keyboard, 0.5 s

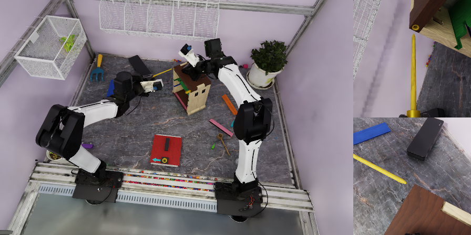R 51 665 639, -68 60 42, 52 0 85, 0. L -102 683 608, 54 24 81, 25 87 -43, 10. Camera 888, 2 87 50, 100 -2 0

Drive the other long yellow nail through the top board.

L> d6 j1 x10
